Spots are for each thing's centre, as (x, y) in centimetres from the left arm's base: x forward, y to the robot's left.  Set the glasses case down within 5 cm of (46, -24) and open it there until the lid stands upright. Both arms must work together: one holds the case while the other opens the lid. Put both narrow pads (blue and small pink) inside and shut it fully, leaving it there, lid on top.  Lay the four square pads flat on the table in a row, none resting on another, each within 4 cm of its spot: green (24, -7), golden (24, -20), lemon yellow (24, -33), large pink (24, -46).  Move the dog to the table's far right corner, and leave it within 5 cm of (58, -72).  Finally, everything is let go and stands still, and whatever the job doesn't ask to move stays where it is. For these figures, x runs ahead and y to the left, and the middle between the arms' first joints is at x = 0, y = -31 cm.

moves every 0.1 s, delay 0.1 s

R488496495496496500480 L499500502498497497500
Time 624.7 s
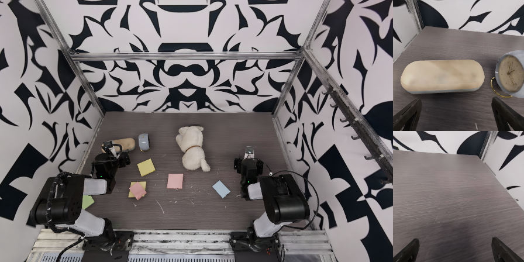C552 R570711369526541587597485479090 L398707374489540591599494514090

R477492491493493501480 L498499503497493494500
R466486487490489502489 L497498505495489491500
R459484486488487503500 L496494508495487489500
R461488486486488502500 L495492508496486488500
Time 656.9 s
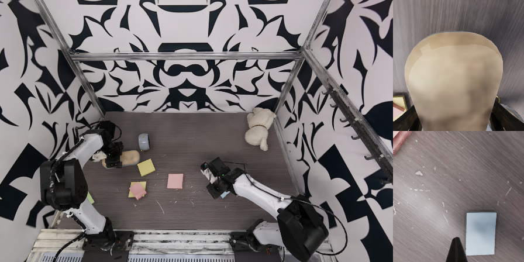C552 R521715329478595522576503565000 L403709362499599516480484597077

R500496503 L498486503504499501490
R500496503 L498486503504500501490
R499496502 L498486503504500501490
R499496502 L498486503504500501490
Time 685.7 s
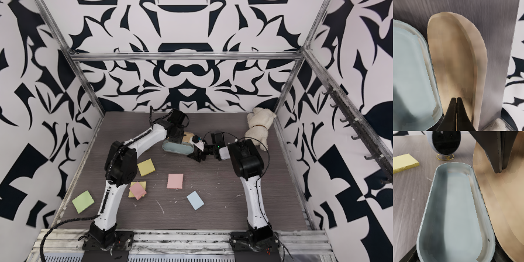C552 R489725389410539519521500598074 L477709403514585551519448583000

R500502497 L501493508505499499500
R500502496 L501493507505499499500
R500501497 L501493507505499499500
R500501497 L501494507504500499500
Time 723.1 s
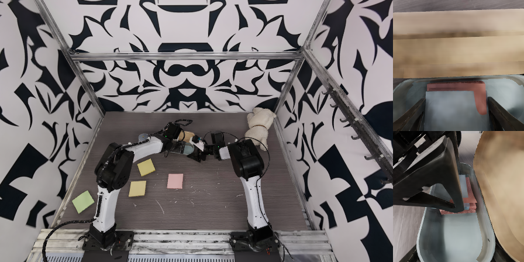C552 R489725388410540519521500598074 L472721392513586550598498478075

L499500509504498499490
L499500509503498499490
L500500509503498499490
L499500508503498500490
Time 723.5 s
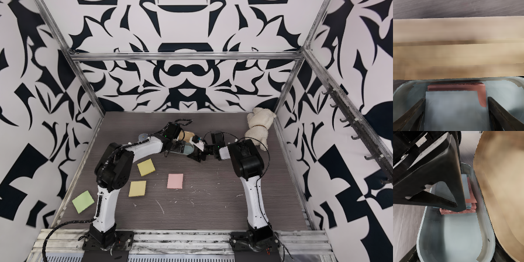C552 R489725388410540519521500598074 L472721393513585550598498479075

L499500508503498500490
L499501508503498500490
L499501508503498500490
L500500508503499499490
L500501508503499499490
L500501508503499499490
L500500508503499499490
L500501508503499500490
L500501508503499500515
L500501508503499500515
L499501508503498499514
L499501508503498499500
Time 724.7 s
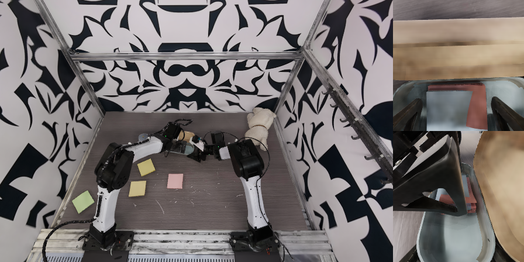C552 R489725388410540519521500598074 L472721393513585551598498479089

L499488503
L497477498
L495462499502499500460
L494447502502499500460
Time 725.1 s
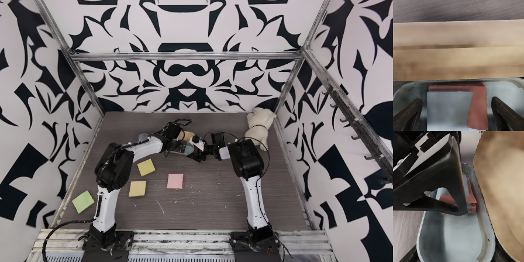C552 R489725388410540519521500598074 L471721392512586550598499479075

L494435506504499499472
L493434517505499498472
L490440523504499499472
L490450526
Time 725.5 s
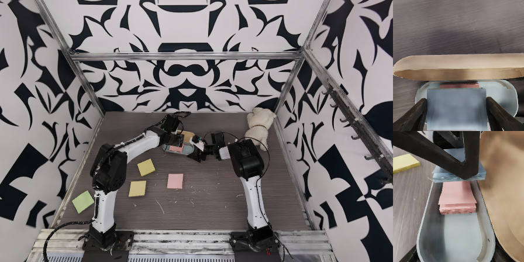C552 R489725388410540519521500598074 L470704397512584553598498481074

L495470531
L502497534499502501490
L506517536497502502494
L505534528496502502500
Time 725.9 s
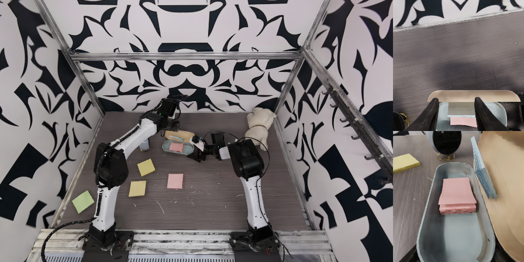C552 R489725388410540519521500598074 L470695410512581558598498482046

L505537524498502501500
L500500500500500500500
L500500500500500500500
L500493499
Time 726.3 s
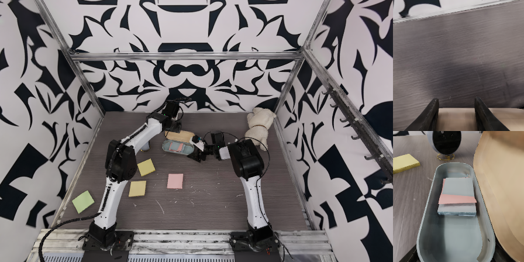C552 R489725388410540519521501598074 L470704413511584554598499482046

L500492499
L501495499
L502500498501502499500
L502503497
L502503496
L501502495
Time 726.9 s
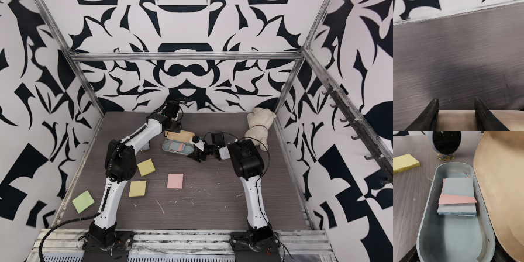C552 R489725388410540519521501598074 L470704414511582556598499482046

L501502494
L501502494
L500502494
L500502494
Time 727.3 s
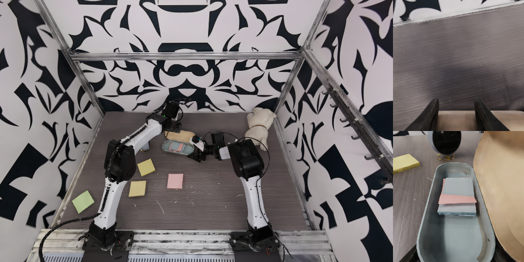C552 R489725388410540519521501598074 L470704414512582556598499482046

L500502494
L500502494
L500502494
L500502495
L500502495
L499502495
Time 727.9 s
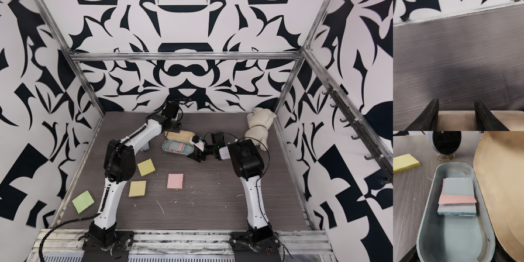C552 R489725388410540519521501598073 L470704414512582556598499481046

L499502496
L499502496
L500502496
L500502496
L500502496
L500502496
L500502496
L500502496
L500502497
L500501497
L500502497
L500502497
L500502497
L500502497
L499501497
L500501498
L500502498
L500502499
L500502499
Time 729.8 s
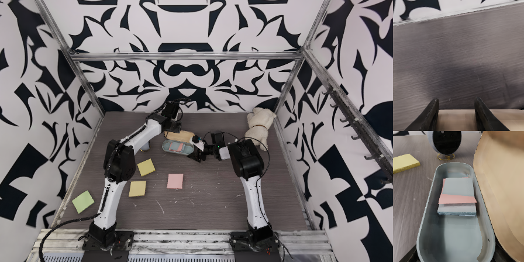C552 R489725388410540519521501598074 L470704414512582556598499481046

L500502499
L500502499
L498501488
L496501478
L493502467
L492505465
L494510467499499501500
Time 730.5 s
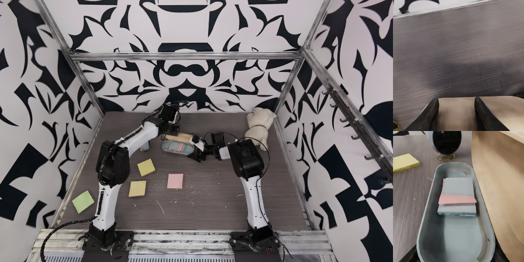C552 R489725388410540519521500598073 L468703403514583553598497479046

L495513470
L499511478504498499500
L502502487508497497500
L506496500512497495500
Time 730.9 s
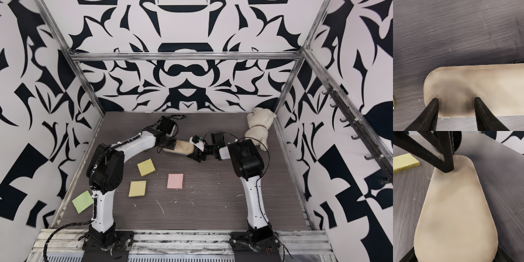C552 R489725388410540519521500598074 L464713389510589544598500478046

L506504504511497496500
L506503509509497497500
L506509509507497498500
L506514508505498499500
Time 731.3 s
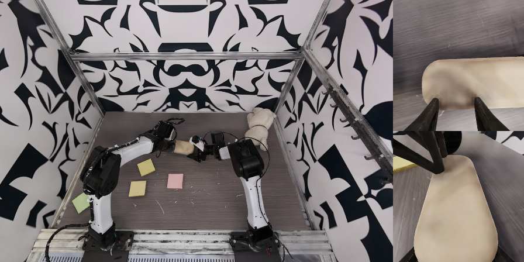C552 R489725388410540519520500598074 L463714387512586549598498479046

L506517508505498499500
L506516508504498499500
L506516508504498499500
L506516508503498499500
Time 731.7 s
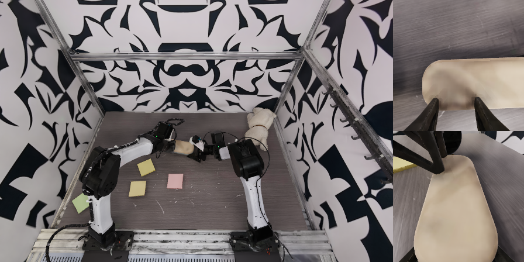C552 R489725388410540519521500598074 L463714387513585551598498479046

L506516508503498499500
L506513509502498499500
L506510509502498499500
L506507510502498499500
L506504511503498500500
L506502511503497500500
L506499512503498500500
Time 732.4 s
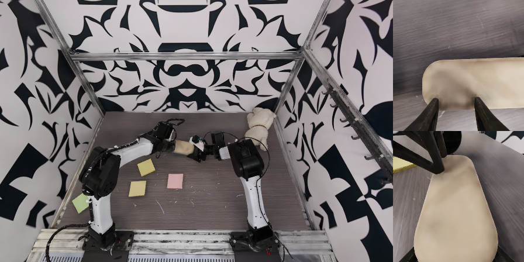C552 R489725388410540519521500598073 L463714387513585551598498479046

L506499512503498499500
L507499512503498499500
L506499512503498499500
L507499512504498499500
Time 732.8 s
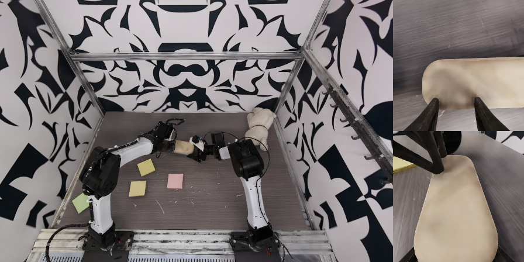C552 R489725388410540519521500598073 L463714387512586550598499479046

L507499512504498499500
L507499512504498499500
L507499512504498499500
L507499512504498499500
L507499513504498498500
L507499513504498498500
L507499512504498498500
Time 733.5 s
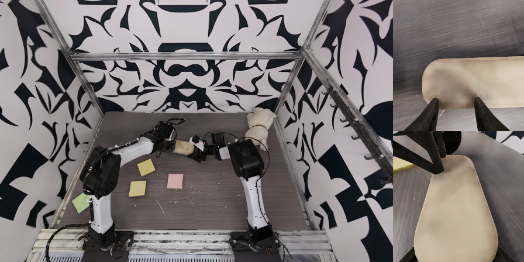C552 R489725388410540519521500598073 L463714387512586549598499479046

L507499512505498498500
L507499512505498498500
L506499512505498498500
R500500500500500500517 L503487507505498498540
R500499500500500500517 L500475501505498498540
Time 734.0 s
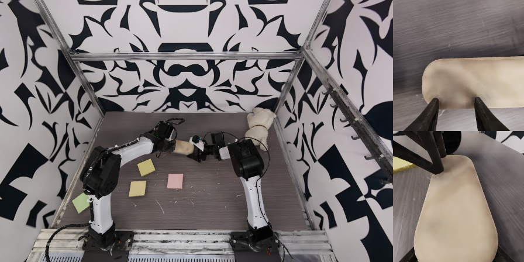C552 R489725388410540519521500598074 L463714387510586550598500480064

R499499499500500500515 L495468491504498498525
R500500499 L489460482503497497500
R500501498 L486455478504496497500
R508498496 L483464475504495497500
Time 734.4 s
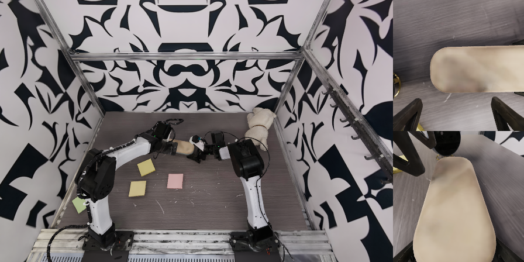C552 R489725389410539520521499598089 L459708380510588547598500480089

R517495495 L480479472502493497500
R523492492 L476492469499492498500
R521492492 L484493482501493498500
R522482489 L484491484502493498500
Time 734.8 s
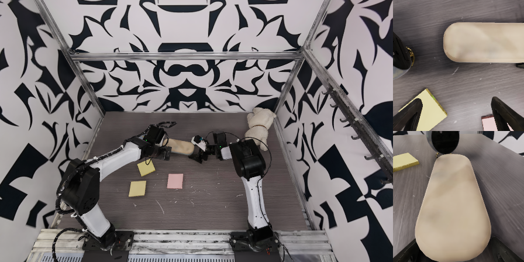C552 R493724389411539521523499597089 L453706368507590542599499484089

R523474484498497498500 L483490482503493497500
R527468480497496497500 L477491474502492498500
R522474483498497498500 L483488484503493498500
R509482475496496494500 L482489485503492498500
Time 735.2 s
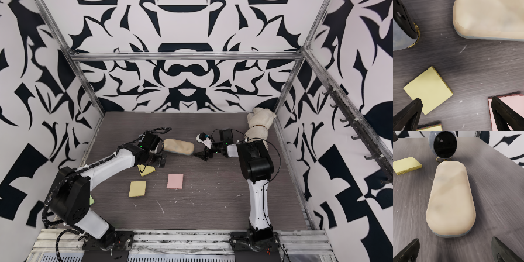C552 R501714388411540522523496597089 L447707358506592539599499488089

R497490466493495489500 L480492483502492498500
R490491459491495484500 L474496474501491498500
R492493467493496486500 L481493484502492498500
R492496467493497485500 L482492484502492498500
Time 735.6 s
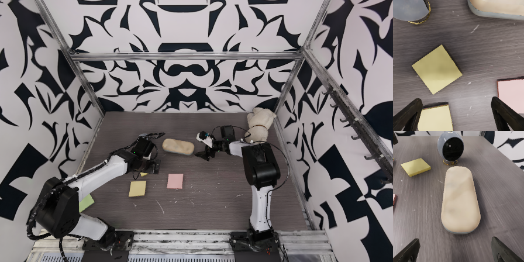C552 R498708381414548517517496598089 L441707349503593536600499493089

R493501468493498483500 L481494482502492498500
R490499465493498481500 L476497473500491499500
R491496471495498485500 L481495482501493499500
R491496470496498484500 L482498483501493499500
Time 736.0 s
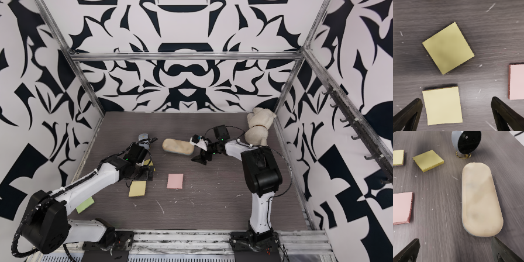C552 R493707372421560512513498599089 L435707340501595532600499498089

R491500467496498482500 L480502480501492499500
R488502462496498480500 L477505474500492499500
R484501457496497479500 L484509483501493498500
R485500457496498478500 L491515495503495498500
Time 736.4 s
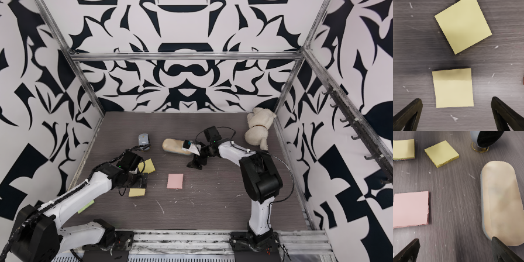C552 R487708362430571507508498600089 L428710331500596528600500503089

R490500462496500479500 L496518502503496499500
R491501462496500477500 L499510509506496498500
R493501462495500475500 L502500515508497498500
R497501469496501478500 L503495517508497497500
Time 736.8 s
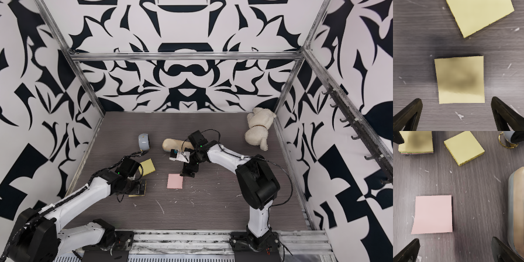C552 R479707351444583503503498600089 L427716327498597525600501504089

R498506472495501479500 L502494516508497498500
R502515475494502479500 L501495515507497498500
R501519477494501479500 L501495514507497498500
R503520480494501482500 L501495514506497498500
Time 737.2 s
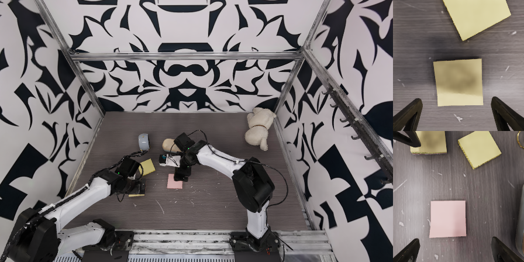C552 R474706344456590502501498600089 L427716328499597526600500504089

R506520488495501485500 L501495513506497499500
R508519495496502489500 L501495513506497499500
R507518498496502491500 L501495513506497499500
R505517498497501493500 L501495513506497499500
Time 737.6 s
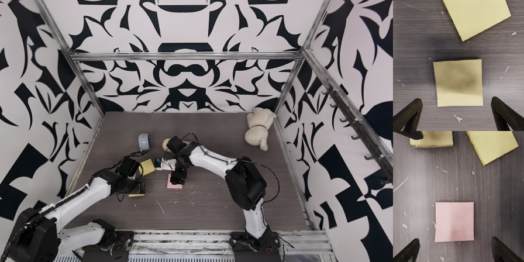C552 R473710343463593500501500600089 L427716328499597526600500504089

R503515498497501494500 L501495513506497499500
R502514498497501494500 L500495512506498499500
R501514499498500495500 L500495511505498499500
R501512498498500495500 L500496510505498499500
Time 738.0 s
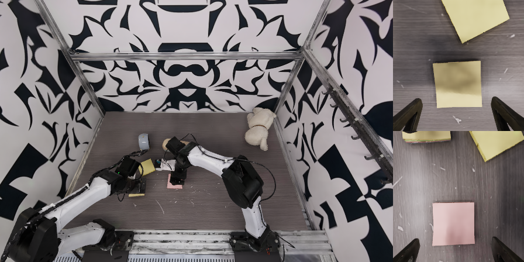C552 R472712344464593500502501600089 L427716329500596527600499505089

R503510496498500495500 L500496510505498499500
R503508496498500496500 L500496510505498499500
R503507496498500496500 L500496510505498500500
R504507496498500496500 L499496509505498500500
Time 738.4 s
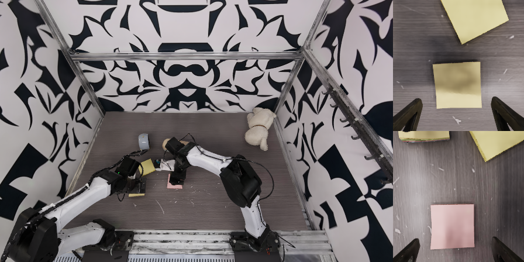C552 R472713344464593500502501600089 L427716329500596527600499505089

R504507496498500496500 L499496509505498500500
R504507496498500496500 L499496509505498500500
R504507496498500496500 L499496509505498500500
R504507495498500495500 L499496509505498500500
R505507495498500495500 L499496508504498500500
R505507495498500496500 L499497506503499500500
R506506495498500496500 L499498504
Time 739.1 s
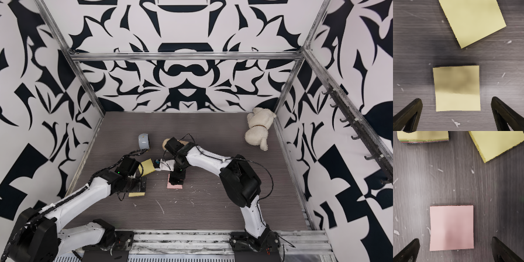C552 R471713344465594500502501600089 L428715330500595530600498506089

R506506495498500496500 L499498503
R506506495498500496500 L499498502
R506506495498500496500 L499499502
R506506495498500496500 L499498502
R505506495498500496500 L499498502
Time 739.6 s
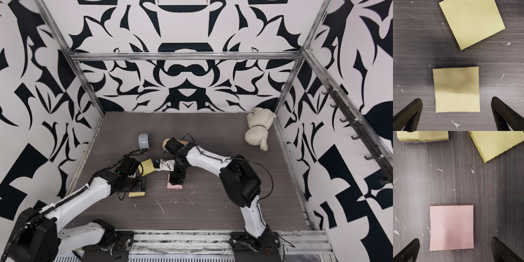C552 R472713344465594500502501600089 L428715331500595531600498506089

R504505496498500497500 L498499501
R503504497 L498499501
R502502498 L498499501
R502501499 L499499501
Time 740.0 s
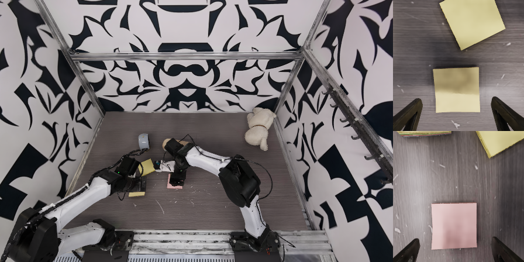C552 R472714343467594499502502600089 L427715331500595531600498506089

R502501499 L499499501
R501501499
R502501499
R502501499
R501501499
R502501499
R502501499
R502501499
R502501499
R499513498 L500509501500499500500
R497524498 L501519502
R496532498499499499500 L501525502500498500500
R497534498 L502525504
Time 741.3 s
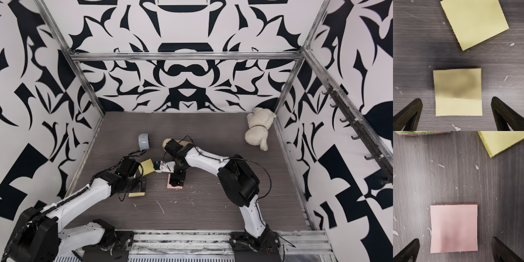C552 R472719343468595498502503600089 L427720330499595530600499507089

R498528500 L503519506
R498520501 L503514507
R497515501 L503512506
R498513501 L502510504
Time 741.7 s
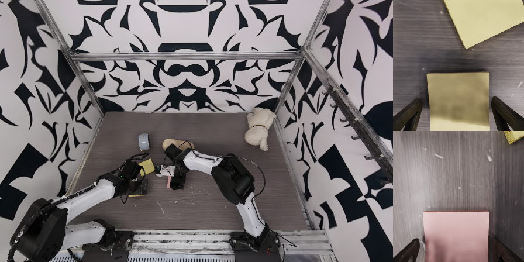C552 R472726342469595497501504600089 L427725331499595531600499507089

R499512500 L502510503
R500510499 L502507502
R500509498 L501505501
R502509497500499500460 L500505499498499500460
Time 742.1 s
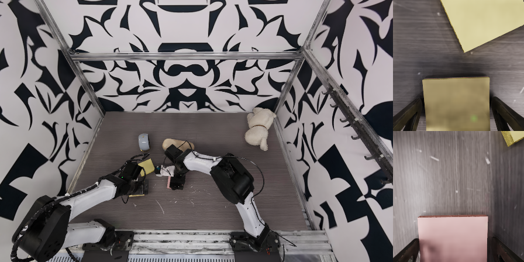C552 R471727343468595498501502600089 L427726332499594533600498507089

R502509497500499499460 L500505498498499500460
R503509496499499499460 L501505497498499500460
R503509496499499499460 L501505497498499500460
R503509496499499499460 L501505498498499500460
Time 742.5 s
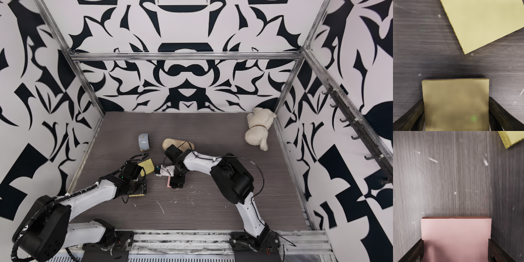C552 R471727343467594499501502600075 L427726332499594533600498508075

R503506496 L501503497
R503503496 L501502497
R503500496 L501500497
R503497496 L501499497
R503497496 L501499497
R503497496 L501499497
R502497496 L501499498
R502497496 L501499498
R502497497 L501499499
R502497497 L501499499
R502497496 L502499499
R502497496 L502499499
R502497497 L501499499
R502497496
R502497496 L501499499
R502497496 L502499499
R502497497 L502499499
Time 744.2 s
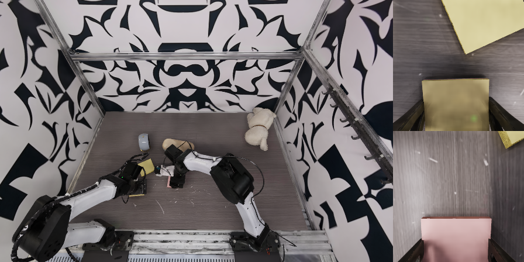C552 R471727343467594499501502600075 L427726332499594533600498509075

R502497497
R502497497
R502497496
R502497497
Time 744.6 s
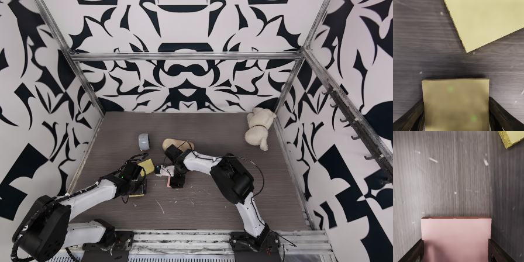C552 R471727343467594499501502600075 L427726332499595532600498509075

R502497497
R502497497
R502497497
R502484497
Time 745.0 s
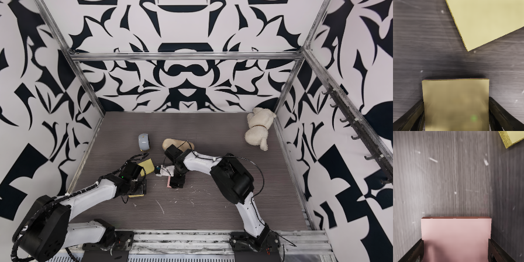C552 R471727343467594499501502600075 L427726332498595531600499510075

R502472497
R517462496 L502487501
R529454498 L502474501
R539462499503500503490 L514470503500501499490
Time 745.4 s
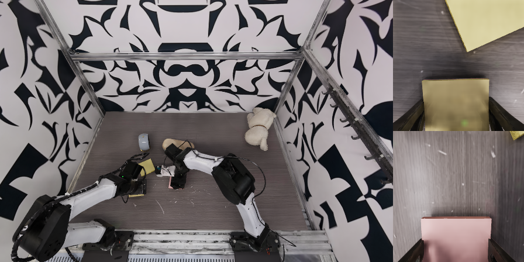C552 R475720341470595496500504600075 L427724332498595531600499510075

R547479499502500503490 L524473502500502500490
R547496497 L530481499498503501490
R544503495 L531493498497502502490
R540499496500497503490 L532500500498500502490
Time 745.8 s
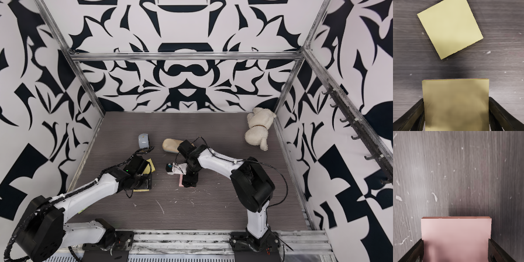C552 R491717339472596496503505600075 L438715334502595532600496504075

R537495498502497505490 L534504502499500502490
R537493500503497505490 L536505504500500502490
R538495498502496505490 L537504507
R537497498502496505490 L537503509502500501490
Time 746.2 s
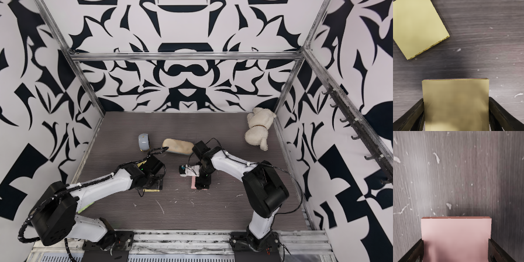C552 R505717338472596497503505600075 L451717335502596529600498500075

R538499497502496505490 L526509508
R539500496502496505490 L516514506
R537500495502496504490 L508518505
R528508496502496504490 L504520504
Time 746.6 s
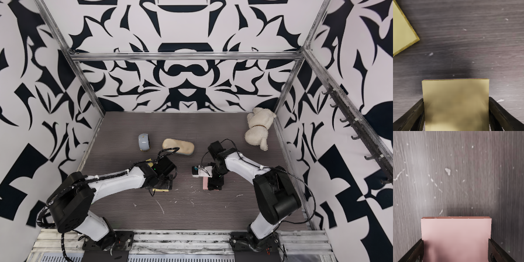C552 R519717338470595497503504600075 L459721336502596529600499499075

R519517496501495504490 L501522503
R508522497501496504490 L497517501
R501523501502497504490 L496512500
R496516503502498504490 L497506500501500501516
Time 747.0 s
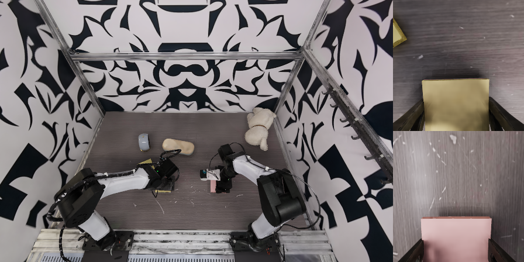C552 R525722335471596496501505600075 L460725337502595530600498500075

R496510504502499504490 L496504500501500501516
R496504504502499504515 L495505499501500502514
R496502503501499504515 L495505499
R497503501500499504514 L494492498
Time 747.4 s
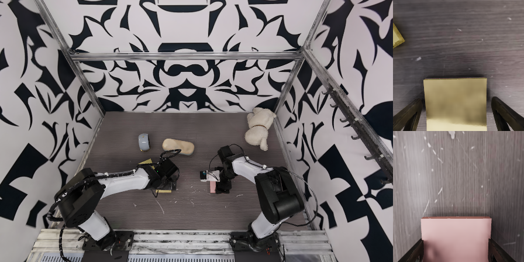C552 R525724336470595497500503600089 L461725337503595531600497500089

R497503500500499503500 L494478498
R498488500500500503500 L484465507502495503500
R498473500500500503500 L475454518505489502500
R504465501500506503500 L464463524506485503500
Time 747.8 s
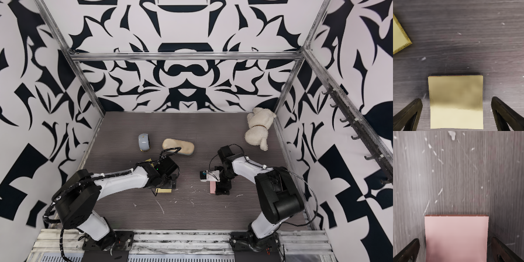C552 R525723335470595496500504600089 L461717339503594533600496502089

R510461504501511504500 L454478526506481505500
R514469502500514503500 L457491520504483506500
R517481499498517502500 L459493521504483505500
R518488500498519502500 L461491525506483504500
